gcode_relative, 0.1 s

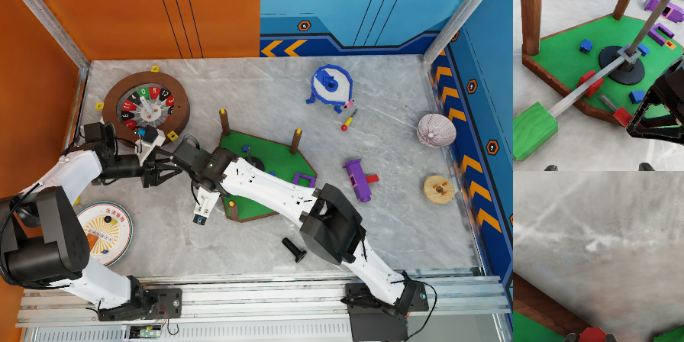R 304 130 41, 23 15 -96, 30 93 22, 14. L 341 223 102, 22 -87 -45, -87 -39 32, 46. Camera 33 21 837, 36 -1 -93, -3 -100 0

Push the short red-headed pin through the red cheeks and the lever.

T1 G91 G1 X0.0 Y0.0 Z0.0 A0.0 B0.0 C0.0 S0.0
T2 G91 G1 X0.0 Y0.0 Z0.0 A0.0 B0.0 C0.0 S45.7
